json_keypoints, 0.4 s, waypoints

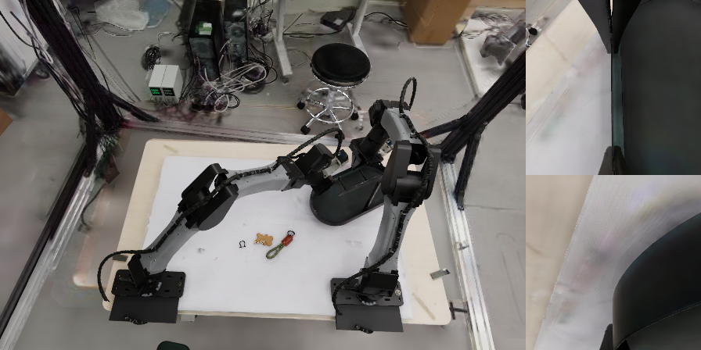R 391 -307 53, -16 24 -96, -89 -46 4, 2. L 342 -218 52, 34 -62 -71, -87 -49 1, 2. Camera -159 -2 933, 50 0 -87, 3 -100 2
{"right": {"points": [409.9, -335.8, 168.1, 400.4, -302.4, 52.7, 380.9, -312.5, 53.5]}, "left": {"points": [301.0, -143.9, 136.7, 332.1, -223.5, 51.8, 351.0, -213.0, 51.6]}}

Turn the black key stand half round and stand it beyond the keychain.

{"right": {"points": [397.7, -169.8, 168.1, 401.6, -134.1, 53.1, 381.7, -136.3, 53.5]}, "left": {"points": [365.3, 49.3, 139.6, 364.7, -34.8, 53.4, 384.5, -32.4, 53.3]}}
